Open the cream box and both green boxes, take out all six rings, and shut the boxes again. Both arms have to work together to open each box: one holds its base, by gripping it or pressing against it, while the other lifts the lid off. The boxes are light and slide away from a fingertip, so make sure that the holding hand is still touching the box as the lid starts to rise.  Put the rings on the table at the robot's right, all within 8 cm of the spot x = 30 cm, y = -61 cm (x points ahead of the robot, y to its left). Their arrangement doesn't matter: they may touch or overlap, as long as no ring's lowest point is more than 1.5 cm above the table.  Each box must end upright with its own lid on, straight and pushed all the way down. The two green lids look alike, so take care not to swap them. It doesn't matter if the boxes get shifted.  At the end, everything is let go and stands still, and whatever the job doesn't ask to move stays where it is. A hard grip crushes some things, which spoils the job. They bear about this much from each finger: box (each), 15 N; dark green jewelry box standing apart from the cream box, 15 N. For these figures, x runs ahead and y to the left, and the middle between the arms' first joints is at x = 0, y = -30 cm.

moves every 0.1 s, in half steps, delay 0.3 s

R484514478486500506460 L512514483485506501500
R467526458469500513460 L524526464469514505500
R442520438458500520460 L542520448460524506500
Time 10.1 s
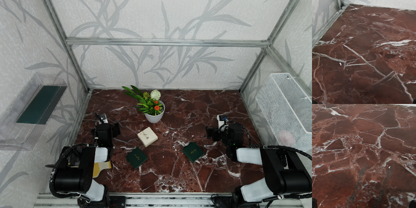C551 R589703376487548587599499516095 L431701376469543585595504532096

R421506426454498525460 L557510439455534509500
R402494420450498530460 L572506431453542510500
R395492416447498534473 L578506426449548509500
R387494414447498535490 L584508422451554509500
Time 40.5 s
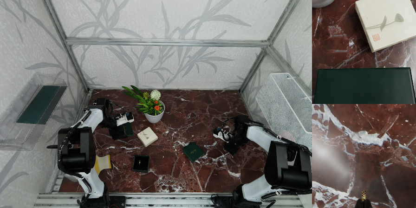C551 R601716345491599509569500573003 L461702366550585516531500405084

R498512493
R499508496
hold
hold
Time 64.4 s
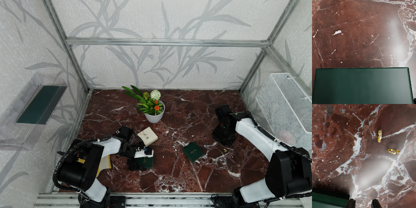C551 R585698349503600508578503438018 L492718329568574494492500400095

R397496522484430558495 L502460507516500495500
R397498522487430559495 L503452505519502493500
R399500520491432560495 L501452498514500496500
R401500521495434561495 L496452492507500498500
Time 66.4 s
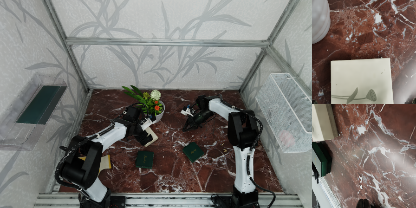C551 R543707369432568473563573525000 L492704365543584534560502420095

R495504494496500505500 L499506508
R497502495 L499504508
R499500496 L500504506
R501502496 L500504506
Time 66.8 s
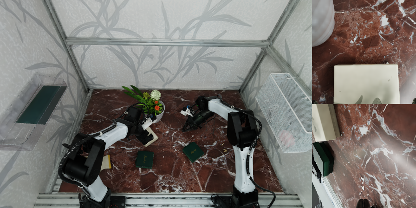C551 R542708368430566472561575524000 L492706366543583535560503420095

R503504497 L499504504
R503504497 L499502504
R503502497
hold
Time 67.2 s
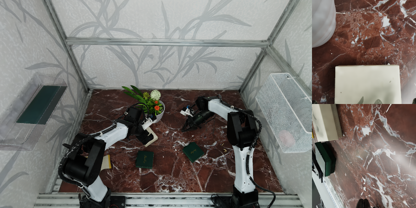C551 R542707368429565472560576523000 L492706366542583536561504421095

hold
hold
hold
L503512497496502501500
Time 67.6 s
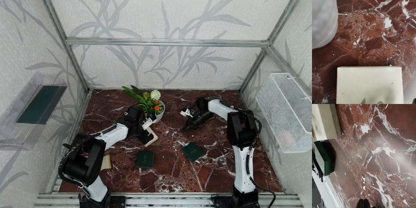C551 R542708368429565471560576523000 L492706367542582538561505421095

L508522496494502500500
L507520498
L507508498
L506496502
L506494502
L506494502
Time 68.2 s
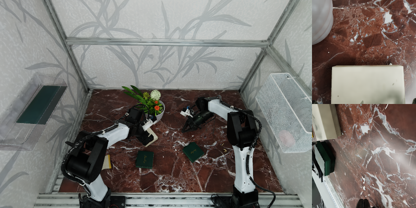C551 R542708368429565471560576523000 L492710366541584535561503421095

L506494500
L506494500
L504494501
L504494501
L502494501
L501494503
L501496503
L501496503
L501496503
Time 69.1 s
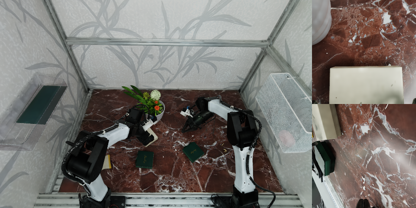C551 R542708368429565471560576523000 L493709366542584535561502421095

L499496502
L499496502
L499496502
L501496503
L499506502499500502500
L497516501497500503500
L496526499492500504500
L495534496490500505500
L495536494490500505500
L495532494492500506500
L499532497497500503500
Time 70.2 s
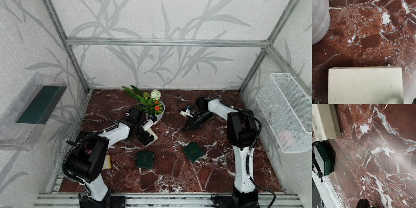C551 R542708368429565471561576523000 L493711366542585533561501420095

L499536502499500502500
L499534502
L495534496
L493530489
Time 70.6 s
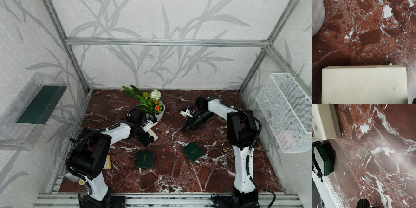C551 R542708368429565471561576523000 L493714366542585532561500420095

L494528487
L492528487494500505500
L492528487494500505500
L492528485494500505500
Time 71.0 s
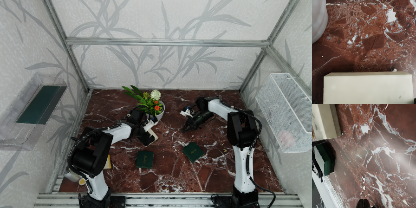C551 R542708368429565472561576523000 L494714368542584534561501420095

L492524487494500505500
L494514492
L496504499
hold
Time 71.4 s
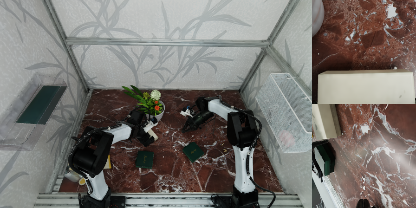C551 R542708368429565472561576523000 L493717366541585532561500420095

hold
L498500499502500501495
L498500499500500500495
L500498500500500500495
L501496503502500501495
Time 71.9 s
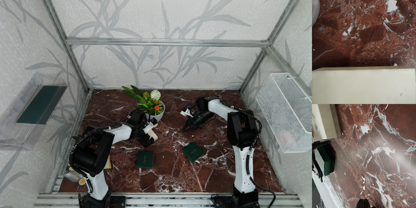C551 R542708368429565472561576523000 L493718366541586531561500421093

L501498503
hold
L513498500500502500500
L527500496500506500500
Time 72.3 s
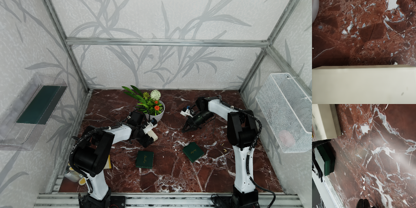C551 R542708368429565472561576523000 L493718366541586531561500421088

L549500492500512500500
L566500492497516501500
L574500492497516501500
L575500490497516501500
L571500487497516501500
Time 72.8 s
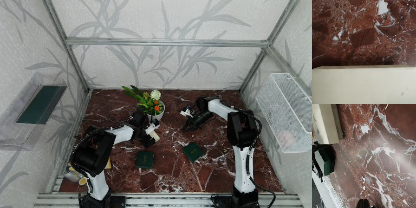C551 R542708368429565472561576523000 L499718364542586530556501417088

L571502487496516501500
L571502487496516501500
L571502487496516501500
R494514498 L561502488496512499500
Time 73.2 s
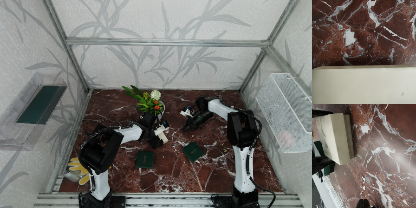C551 R542708368429565472561576523000 L511718363545586525547502412088

R489528496 L551500491498510499500
R489526496 L531502495496506499500
R490518499 L517502499
R489510501 L506502500
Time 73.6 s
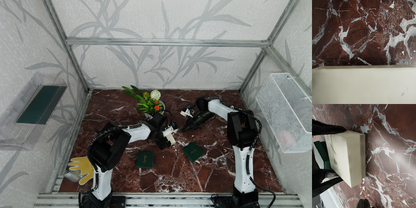C551 R542709367429565472561576523000 L521718361547586522539502408088

R492508499 L504502499
R492508498 L504502499
R492508498 L504502499
R495508496 L503502497
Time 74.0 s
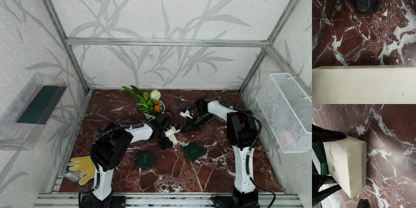C551 R541710368429565473561576524000 L523718361547586521538502408088

R497508497
R498508499
R500506500
R501506498
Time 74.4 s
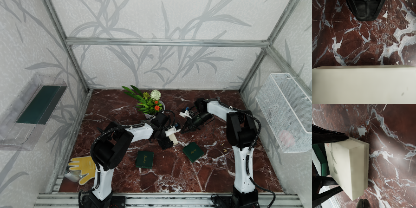C551 R541710368429565472561576524000 L523718361547586520538501407088

R501506498
R501506498
R501506498
R501506498
R500504500
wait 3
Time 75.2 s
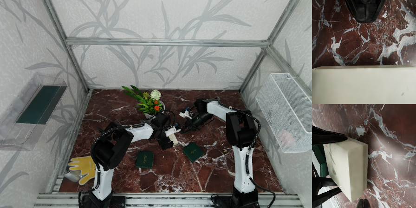C551 R541711367429565472561576523000 L523718361548586520538501407088

hold
R489506503 L499500497
R478516503504502501500 L499498497
R470524501
R467528498 L498498499
R469526499
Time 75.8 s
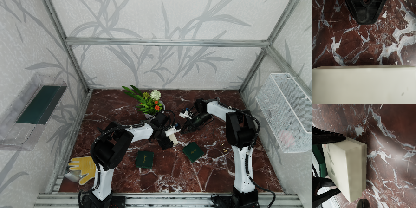C551 R540712367430565472561576523000 L523718361548586520538500407088

R470526501
R471528499501502503500
R472530497
R477524495499500502500
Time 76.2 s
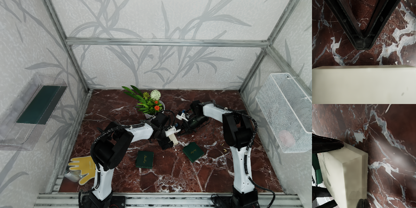C551 R535716366430566472561575524000 L523718361548586520538500407087

R480518496
R487512496
R489510494499500502500
R490506493
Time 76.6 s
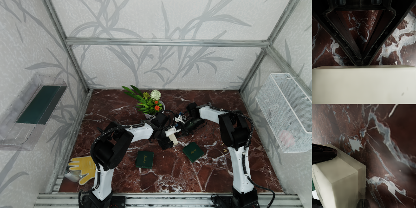C551 R532720365430566471561575524000 L523718361548586520538500407087

R491504495
R491504495
R491504495
R491504495
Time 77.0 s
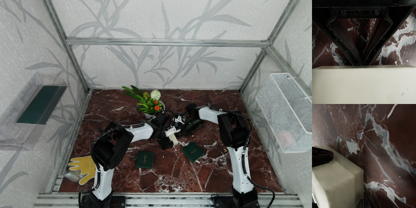C551 R531721365430566472561575524000 L523718361548586520538500407088

R491504495
R491502495
R492502493
R494502494
R494502494
R495502494
R497502495
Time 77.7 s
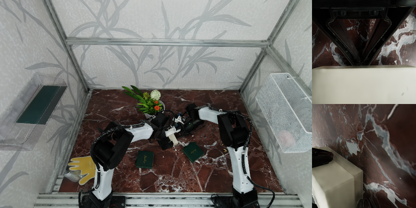C551 R531721365430565472561576523000 L523718361547586519538500407088

R497502495 L503500503
R497502495 L503500503
R497502495 L503500503
R497502495 L503500503
R497502495 L503500503
R497502495 L503500503
R497502495 L503500503
R497502495 L503500503
R497502495 L503500503
R494502494 L503494503
R490502493 L503490503
R490502493 L503486503
R490502491 L503482503
R492502491 L503484503
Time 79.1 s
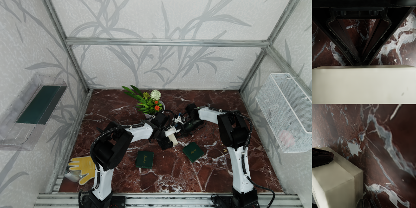C551 R531721365429565472561576523000 L523718361547586519538500407088

R494502492 L504486501
R494502492 L506486502
R494502492 L505486504
R494502492 L505486504
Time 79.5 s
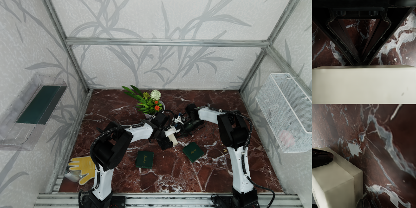C551 R530721365429565472561576523000 L522718360547586519538500408088

R494502492 L505486504
R494502492 L505486504
R494502492 L505486504
R496502492 L505486504
R496502492 L507488504
R497502495 L507488504
R497502495 L509488505
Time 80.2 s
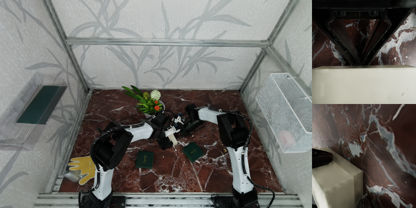C551 R530721364429564472560576523000 L522718360546587519538500408088

R499502496 L509488505
R499502496 L509488505
R499502496 L509488505
R499502497 L509488505506500495500
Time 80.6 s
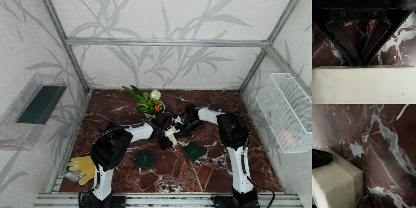C551 R530721364429564472560577523000 L522718360546587518538499408088

L508490507
R499502496 L508490507
L509492505
L509494505
L506494506
R499502496 L507496504
R499502496 L507498504
R499502496 L507498504
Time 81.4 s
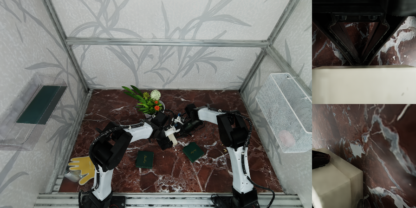C551 R530721364429564472560577523000 L522717360546587519538500408088

R499502496 L507498504
R499502496 L507498504
R499502496 L506498506
R499502496 L507498504
R499502496 L506498506
R499502496 L507498504
R499502496 L507498504
R505500497 L503498503
R508500501 L499498502
R514498502
R517498505 L499498502
R523496507 L497500501
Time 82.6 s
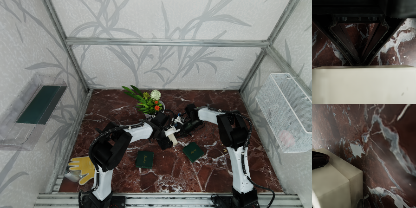C551 R530721364429564472560577523000 L522717360546586519539500408088

R529496509 L496502501
R527496509 L494506498
R521496507 L489510496
R517496505 L485512493494500505500
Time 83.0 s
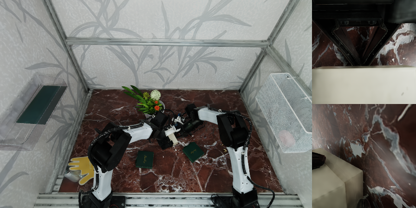C551 R530721365429565472560576525000 L523715361548585521538501408088

R517496505 L483512493494500505500
R517496505 L485512493494500505500
R517496505 L485512493494500505500
R515496507 L485512493494500506500
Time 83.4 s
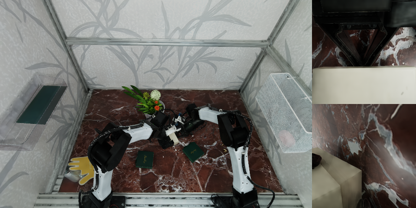C551 R531721365429565472560576525000 L524715361549584522538502408088

R512496508 L485512493494500506500
R510496509 L483514493494498506500
R508496509 L483514493495498509500
R503496509 L483514493495498509500
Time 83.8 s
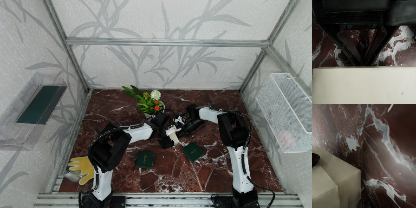C551 R532721364430565470560576524000 L524715361550584521537501407088

R503496509 L483514493495498509500
R503496509 L485512493496498507500
R502498507 L487510496496498505500
R501498504 L490508499
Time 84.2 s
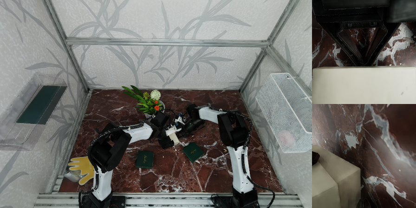C551 R532721364430565469560576524000 L524715360550584521537501407088

R499498504 L492508498
R499498504 L492508498
R499498504 L495508496
R499498504 L497506497
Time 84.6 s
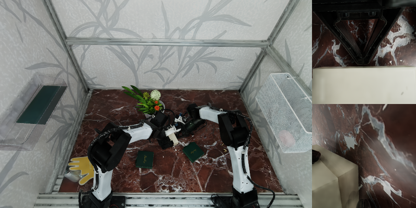C551 R533721364430565470561576523000 L523715360549585520537501407088

R499496502
hold
hold
hold
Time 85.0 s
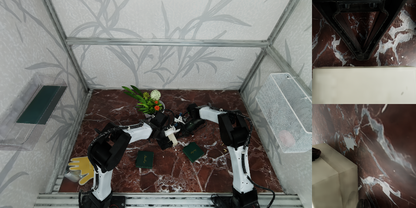C551 R533721365430565470561576524000 L522716360547586520538501407088

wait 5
R502496501 L502494501
R504496501 L502488501
R505492504 L502478501
R505490504 L502470501
R508482502 L502460501
R508478501 L505448504
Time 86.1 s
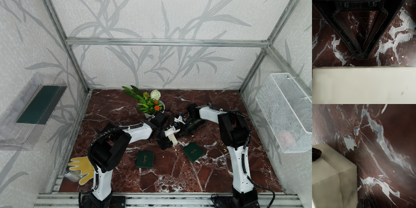C551 R533721365430565471561576524000 L522716360547586520538500407088

R512466502 L508438507
R513456504 L508432509
R510460503 L508444507
R507472498 L505458504
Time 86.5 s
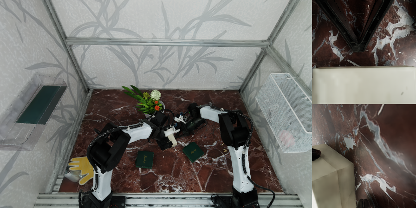C551 R534720365430565471561576523000 L521714359546587518538499407088

R504486493 L503470503
R502492492 L505472504
R502494494 L507472504
R501494496 L506470506
